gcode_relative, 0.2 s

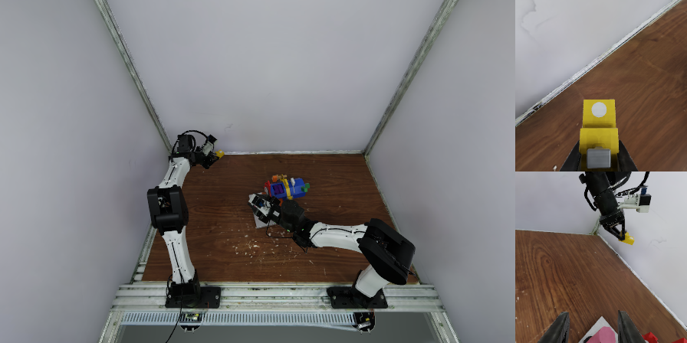R 306 78 206, 65 75 -14, 73 -55 40, 43. L 576 275 178, 63 -50 -59, -68 -73 -9, 28. Camera -130 49 910, 64 2 -77, 0 -100 -2

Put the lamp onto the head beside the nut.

T1 G91 G1 X11.2 Y-0.4 Z24.7 A-1.5 B-7.0 C2.5 S44.1
T2 G91 G1 X0.1 Y-18.3 Z34.8 A-2.7 B-1.8 C1.0 S14.6
